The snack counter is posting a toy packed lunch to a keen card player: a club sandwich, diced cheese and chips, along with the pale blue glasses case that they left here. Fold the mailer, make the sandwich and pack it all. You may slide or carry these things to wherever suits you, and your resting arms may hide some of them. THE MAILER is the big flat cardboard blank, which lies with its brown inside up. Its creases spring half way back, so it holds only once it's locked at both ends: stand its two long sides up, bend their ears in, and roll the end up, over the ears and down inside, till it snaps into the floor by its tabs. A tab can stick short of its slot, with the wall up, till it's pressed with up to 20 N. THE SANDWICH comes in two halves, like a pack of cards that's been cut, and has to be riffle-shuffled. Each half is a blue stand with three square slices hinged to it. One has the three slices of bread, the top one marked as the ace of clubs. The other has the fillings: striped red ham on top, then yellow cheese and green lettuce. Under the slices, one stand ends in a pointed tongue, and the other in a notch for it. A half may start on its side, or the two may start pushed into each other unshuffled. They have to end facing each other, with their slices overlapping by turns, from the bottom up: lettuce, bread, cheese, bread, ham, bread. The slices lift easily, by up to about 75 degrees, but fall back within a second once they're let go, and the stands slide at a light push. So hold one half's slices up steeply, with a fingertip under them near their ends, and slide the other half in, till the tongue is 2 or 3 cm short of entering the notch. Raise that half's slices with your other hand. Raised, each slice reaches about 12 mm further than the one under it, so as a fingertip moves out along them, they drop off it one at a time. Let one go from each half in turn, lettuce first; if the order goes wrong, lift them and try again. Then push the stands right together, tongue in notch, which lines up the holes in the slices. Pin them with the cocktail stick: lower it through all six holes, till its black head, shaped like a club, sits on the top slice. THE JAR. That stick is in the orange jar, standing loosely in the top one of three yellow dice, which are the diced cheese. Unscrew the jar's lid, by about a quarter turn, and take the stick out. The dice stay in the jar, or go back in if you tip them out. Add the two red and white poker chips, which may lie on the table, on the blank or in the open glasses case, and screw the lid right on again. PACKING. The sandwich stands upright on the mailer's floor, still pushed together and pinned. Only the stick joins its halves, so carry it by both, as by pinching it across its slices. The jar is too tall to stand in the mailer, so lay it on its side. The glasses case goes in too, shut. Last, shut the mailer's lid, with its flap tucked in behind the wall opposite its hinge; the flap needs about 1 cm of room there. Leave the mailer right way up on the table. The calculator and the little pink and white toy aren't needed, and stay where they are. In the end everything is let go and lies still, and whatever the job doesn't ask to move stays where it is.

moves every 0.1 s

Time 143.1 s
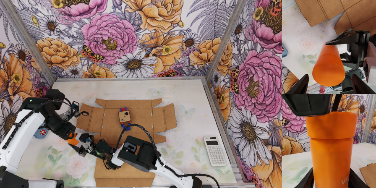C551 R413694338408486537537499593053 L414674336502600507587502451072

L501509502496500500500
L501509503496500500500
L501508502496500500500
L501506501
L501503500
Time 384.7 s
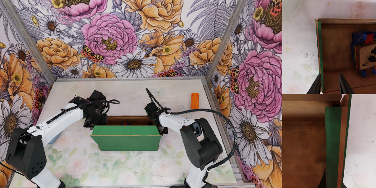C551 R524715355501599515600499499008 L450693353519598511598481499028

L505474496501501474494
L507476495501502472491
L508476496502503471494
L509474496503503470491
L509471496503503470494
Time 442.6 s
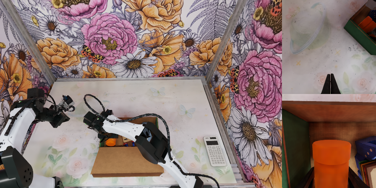C551 R460711352504595529600496501053 L409679358535587534571498430000

R500497500502500503490
R499495500502500504490
R499497500502500504490
R498497500501500504490
R497496500501500505490
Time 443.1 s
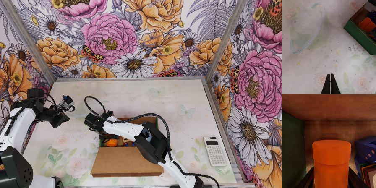C551 R462713352505595530600494501053 L409679358535587534571498430000

R497498500501500505490
R497500500501500504490
R497500500501500504490
R497500500501500504490
R497500500501500504490
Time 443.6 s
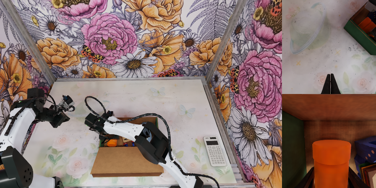C551 R462713352505595530600495501053 L409679358535587534571498430000

R497500500501500504490
R497500500501500504490
R497500500501500503490
R497500500501500503490
R497500500501500503490
R497500500501500503490
R497500500501500503490
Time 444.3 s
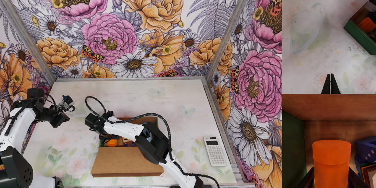C551 R462713352504595530600495501053 L409679358535587534571498430000

R497500500501500503490
R497501500500500503490
R497501500
R497501500
R497501500
R497501500
R497501500
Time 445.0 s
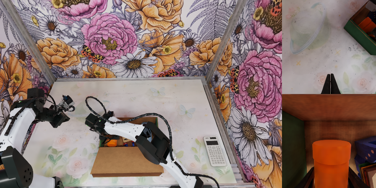C551 R462713352503595531600496501053 L409679358535587534571498430000

R497501500
R497501500
R498501500
R499501500499500501514
R499501499499500501507
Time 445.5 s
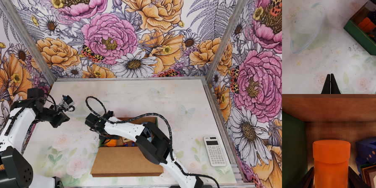C551 R461713353502595532600498501058 L409679358535587534571498430000

hold
R500500498
R501499497
R501499497
R501499497
R505490495497499497500
R510481492496499495500
R511464492496499495500
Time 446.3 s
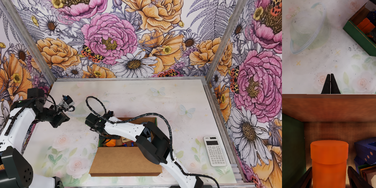C551 R461713353501595531600498500060 L409679358535587534571498430000

R512450492496499494500
R511432495499499499500
R512421497501499502500
R531422495502499504500
R546422495503499506500
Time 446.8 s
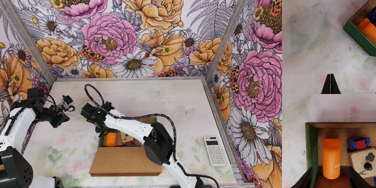C551 R461690352496594534600504501060 L409679358535587534571498430000

R544444494502499503500
R544461497501499503500
R542480497499497502500
R547490493497496501500
R538485496498497502500
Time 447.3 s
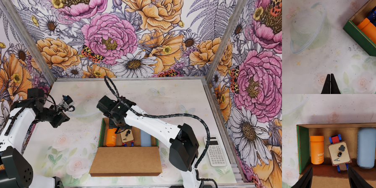C551 R478678350490593535599510500060 L409679358535587534571498430000

R535480495499495508493
R536484492499494512493
R542491488497492514490
R541493489497492516486
R536496488497491517486
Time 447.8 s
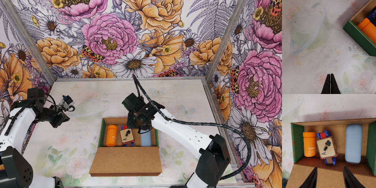C551 R496675347475591532597526501041 L409679358535587534571498430000

R533501486495490517490
R519500489496491512495
R518501489496490512486
R522503487495490513487
R533508483493490514493
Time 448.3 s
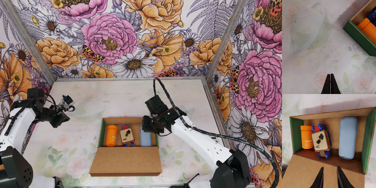C551 R509679344460588525591541502023 L409679358535587534571498430000

R526502487495492511500
R522500485496491512493
R523501482495490514493
R534505480492492516490
R525501482494492513494
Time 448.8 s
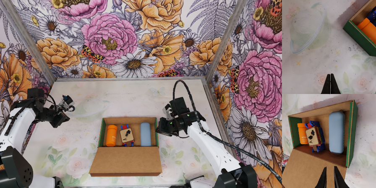C551 R524682342448583521584554498011 L409679358535587534571498430000

R519501474495491514493
R518501466497490516500
R519501466497492516500
R511503461497493515496
R499506454498492514500
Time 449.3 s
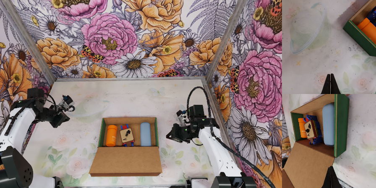C551 R533686334437575519576565499000 L409679358535587534571498430000

R495510448498492515500
R494510448496494515500
R493510451494495515500
R491511450493495515500
R491506459494496513500
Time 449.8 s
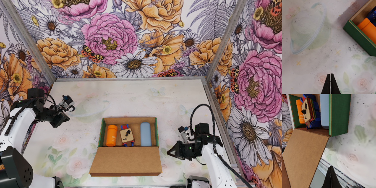C551 R533694317428568514569573499000 L409679358535587534571498430000

R490507459497497513500
R490508459501497513500
R491504466500497512500
R491496477499497510500
R490489488499496509500
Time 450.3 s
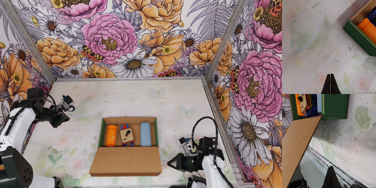C551 R533700308425564516565576503000 L409679358535587534571498430000

R491489490498497508500
R491489490496498508500
R492490491495499508500
R492490491495499508500
R492490491495499508500
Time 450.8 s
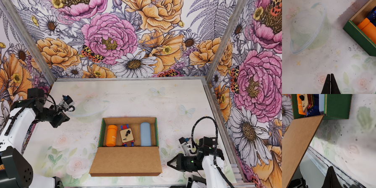C551 R533699308424563516565576505000 L409679358535587534571498430000

R492490491495500507500
R492490491495500507500
R492490491495500508500
R492490491495500508500
R492490491495500508500
R492490491495500508500
R491492490494499507500
